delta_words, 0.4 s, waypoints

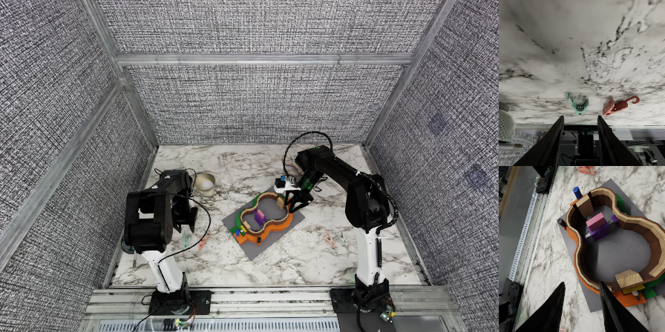R 156 772 436, -50 76 -42, -21 37 91, 45. L -249 831 366, 0 94 -35, 100 0 1, 45. Camera 880, 0 77 64, 100 0 0

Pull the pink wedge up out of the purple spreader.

R left 57 up 5 away 5 tipaway 6 ccw 13 tipleft 20 open 1 L right 0 tipaway 0 open 1
